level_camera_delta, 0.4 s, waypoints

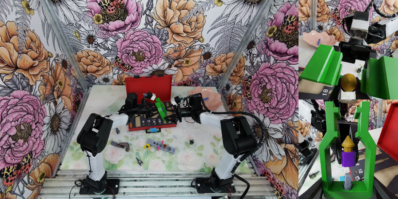R 108 707 492, -98 19 4, 8 22 97, 76. L 69 680 500, 99 12 6, 10 -31 -95, 21. Camera 881, 1 76 65, 100 -1 0

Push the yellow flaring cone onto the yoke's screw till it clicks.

R500500500500500500458 L507505498502499500479
